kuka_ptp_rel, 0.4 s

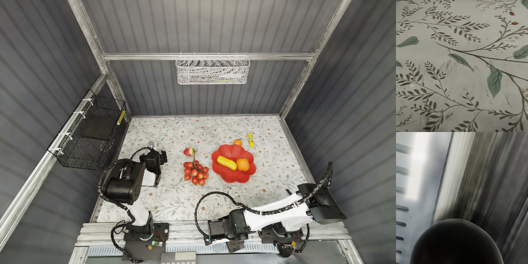R joints 95 89 49 -49 0 -10, -24 -65 31, -1 1 -100, 96 26 -1, 83. L joints -5 98 24 49 -22 -3, 394 329 57, 87 28 -41, 26 -96 -11, 96. Camera -126 70 876, 64 -1 -77, -2 -100 0

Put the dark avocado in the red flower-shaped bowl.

R: PTP_REL {A1 -0.02, A2 0.05, A3 0.02, A4 -0.08, A5 0.01, A6 -0.02}
R: GRIP(79.5)
